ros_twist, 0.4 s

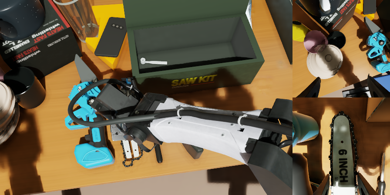R 250 80 46, 32 24 -92, 20 -96 -18, 45. L 253 373 295, 45 -10 -89, -21 -98 1, 74. Camera -1 -1 711, 45 4 -89, 3 -100 -4

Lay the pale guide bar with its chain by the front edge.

right_twist: {linear: {x: 0.000, y: -0.005, z: -0.033}, angular: {x: -0.01, y: 0.00, z: -0.03}}
right_gripper: {position: 0.038}
left_twist: {linear: {x: 0.000, y: 0.000, z: 0.000}, angular: {x: 0.00, y: 0.00, z: 0.00}}
left_gripper: {position: 0.074}
